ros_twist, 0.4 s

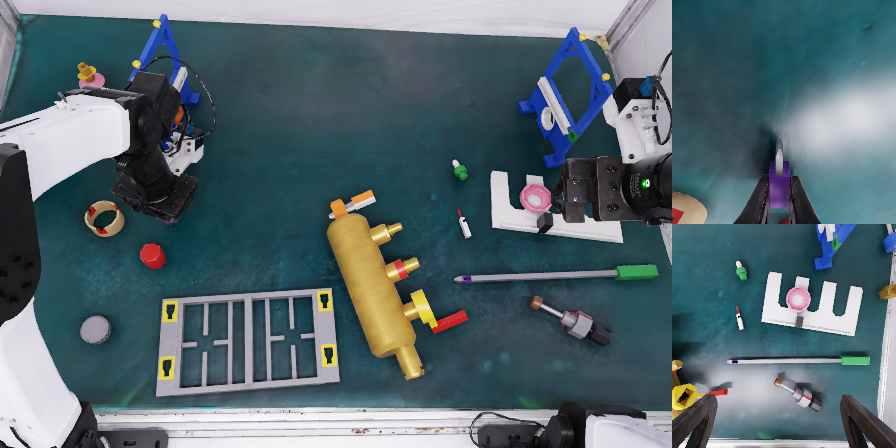R 271 -318 225, 40 0 -91, -1 -100 0, 93. L 351 243 18, 1 0 -100, -38 -92 0, 11. Camera -14 21 724, 44 -5 -90, -2 -100 5

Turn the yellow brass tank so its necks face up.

right_twist: {linear: {x: 0.000, y: 0.000, z: 0.000}, angular: {x: 0.00, y: 0.00, z: 0.00}}
right_gripper: {position: 0.093}
left_twist: {linear: {x: 0.001, y: 0.002, z: 0.006}, angular: {x: 0.01, y: -0.01, z: 0.00}}
left_gripper: {position: 0.036}
